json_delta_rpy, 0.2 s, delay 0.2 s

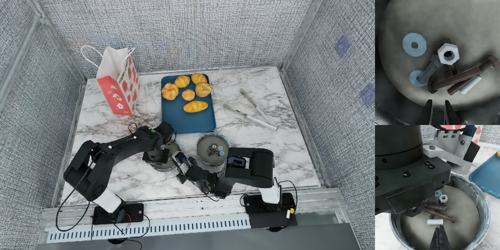R 192 70 52, 67 68 -30, 70 -71 -3, 0. L 203 141 29, -1 1 -100, -22 -98 -1, 15. Camera -142 14 935, 50 -1 -87, -6 -100 -2

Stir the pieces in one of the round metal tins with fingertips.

{"right": {"position": {"x": -0.5, "y": 0.6, "z": 0.0}}, "left": {"position": {"x": -0.2, "y": 0.2, "z": -1.7}, "rotation": {"roll": 0.0, "pitch": 0.1, "yaw": 0.1}, "grip": 0.17}}
